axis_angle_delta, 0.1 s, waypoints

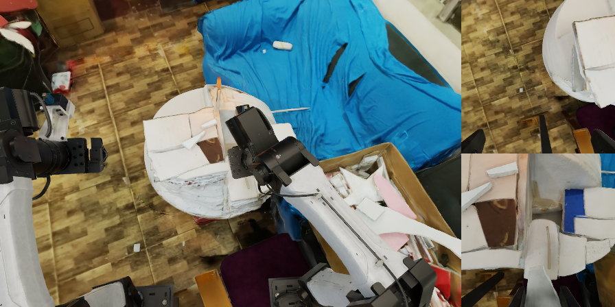R 299 -77 406, 48 14 -87, 19 -98 -5, 32. L 283 274 488, 45 -1 -89, -1 -100 1, 95. Camera -10 -32 1044, 45 -1 -89, -5 -100 -1

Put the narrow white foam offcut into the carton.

right position: -1.2 -10.2 -1.0; rotation: -0.12 -0.48 -0.87 11.9; gripper: 0.0
